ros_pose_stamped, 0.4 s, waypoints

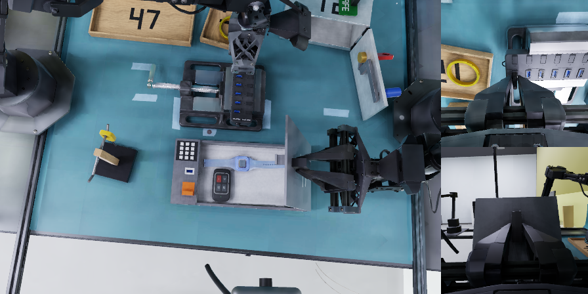R -153 -128 212, -3 94 34, 100 3 -1, 14. L 106 -10 72, -3 3 -100, -100 -1 3, 7. Camera -250 14 790, 20 1 -98, 8 -100 1
right_pose: {position: {x: -0.1525, y: -0.1277, z: 0.2118}, orientation: {x: -0.401, y: -0.410, z: -0.570, w: 0.589}}
right_gripper: {position: 0.0141}
left_pose: {position: {x: 0.1065, y: -0.0096, z: 0.0723}, orientation: {x: 0.709, y: -0.705, z: -0.021, w: 0.001}}
left_gripper: {position: 0.0071}

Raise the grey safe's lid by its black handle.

right_pose: {position: {x: -0.1525, y: -0.1279, z: 0.2118}, orientation: {x: -0.400, y: -0.410, z: -0.570, w: 0.589}}
right_gripper: {position: 0.0080}
left_pose: {position: {x: 0.1053, y: -0.0076, z: 0.0704}, orientation: {x: 0.710, y: -0.704, z: -0.025, w: -0.003}}
left_gripper: {position: 0.0218}
